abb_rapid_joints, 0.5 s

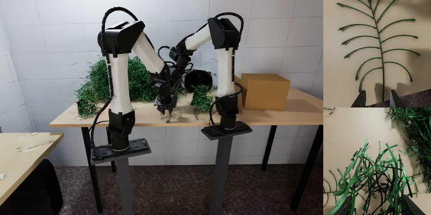R joints 13 99 74 -47 -16 -40, 363 -101 176, 24 34 -91, 82 -57 0, 61. L joints -56 91 45 -22 -9 -20, 206 -27 95, 34 -22 -91, -56 -83 -1, 31. Camera -587 265 471, 88 -29 -38, -32 -95 -1
T_ROB_R: MoveAbsJ [12.5,98.8,74.2,-46.8,-16.4,-39.8], vmax, fine, tool0;
T_ROB_R: g_MoveTo 61.0;
T_ROB_L: MoveAbsJ [-55.9,90.9,45.3,-22.3,-8.9,-20.0], vmax, fine, tool0;
T_ROB_L: g_MoveTo 31.0;

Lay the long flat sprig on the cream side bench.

T_ROB_R: g_MoveTo 56.1;
T_ROB_L: MoveAbsJ [-57.6,96.8,43.6,-15.3,-9.8,-22.6], vmax, fine, tool0;
T_ROB_L: g_MoveTo 29.8;
